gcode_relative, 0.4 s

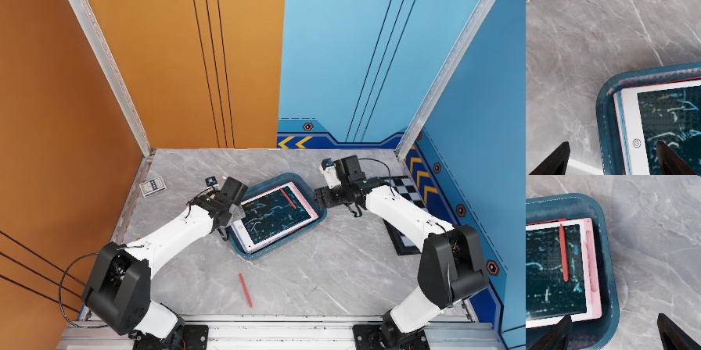R 403 -165 137, 53 20 -83, 35 -94 0, 80. L 336 182 130, 56 12 -82, 35 -93 10, 80. Camera -126 54 875, 64 0 -77, 0 -100 0

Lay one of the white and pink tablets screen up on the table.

T1 G91 G1 X3.9 Y43.0 Z-0.9 A0.2 B5.5 C4.5 S73.0
T2 G91 G1 X-14.7 Y-34.0 Z-1.2 A-3.2 B5.0 C2.1 S72.6
